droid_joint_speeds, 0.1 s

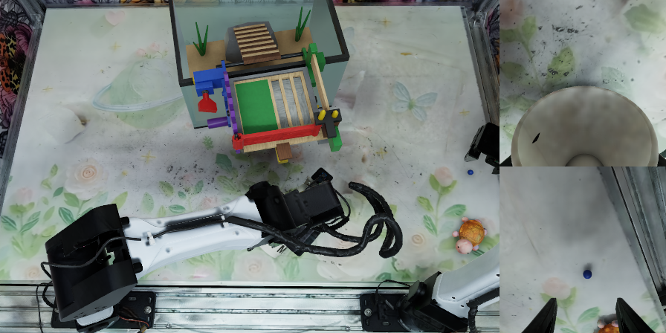R joints -29 106 77 -61 0 0, 296 -469 62, 1 0 -100, -49 -87 -1, 57. L joints -68 108 77 -44 -9 -25, 174 -62 57, 23 -17 -96, -67 -74 -3, 79. Camera -1 3 844, 34 2 -94, 1 -100 -2

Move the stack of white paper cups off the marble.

[0.00, 0.00, 0.00, 0.00, 0.00, 0.00, 0.41, -0.13, -0.33, -0.55, 0.69, -0.41, -0.11, 0.17]
